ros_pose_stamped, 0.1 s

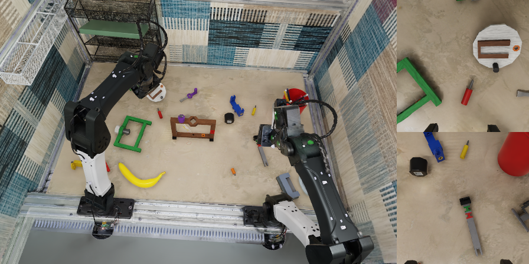R 239 -266 225, 62 1 -79, 1 -100 -1, 62. L 420 200 191, 38 19 -91, 70 -70 15, 37. Camera -184 -28 946, 49 1 -87, 6 -100 2
right_pose: {position: {x: 0.2393, y: -0.2661, z: 0.2247}, orientation: {x: -0.945, y: -0.002, z: -0.327, w: 0.005}}
right_gripper: {position: 0.0618}
left_pose: {position: {x: 0.4199, y: 0.2000, z: 0.1905}, orientation: {x: -0.895, y: -0.390, z: -0.215, w: 0.011}}
left_gripper: {position: 0.0375}

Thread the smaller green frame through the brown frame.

right_pose: {position: {x: 0.2391, y: -0.2661, z: 0.2246}, orientation: {x: -0.945, y: -0.002, z: -0.327, w: 0.005}}
right_gripper: {position: 0.0627}
left_pose: {position: {x: 0.4172, y: 0.2243, z: 0.1571}, orientation: {x: -0.878, y: -0.464, z: -0.114, w: -0.012}}
left_gripper: {position: 0.0381}
